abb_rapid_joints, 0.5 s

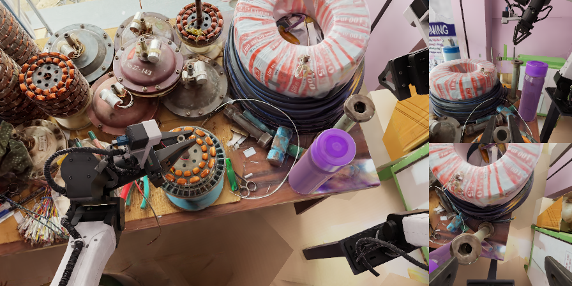R joints -12 78 99 -85 -5 -11, 275 -353 310, 45 -1 -89, 0 -100 1, 94. L joints -17 90 44 51 69 -6, 309 53 264, 8 -100 3, -100 -8 4, 13. Camera 88 86 870, 31 -12 -94, -36 -93 0
T_ROB_R: MoveAbsJ [-12.4,77.6,98.8,-84.9,-5.3,-11.3], vmax, fine, tool0;
T_ROB_R: g_MoveTo 94.0;
T_ROB_L: MoveAbsJ [-16.8,90.5,44.3,50.7,68.9,-6.3], vmax, fine, tool0;
T_ROB_L: g_MoveTo 13.4;

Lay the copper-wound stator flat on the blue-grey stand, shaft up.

T_ROB_L: MoveAbsJ [-16.7,91.0,43.0,51.9,63.9,-5.6], vmax, fine, tool0;
T_ROB_L: g_MoveTo 0.0;
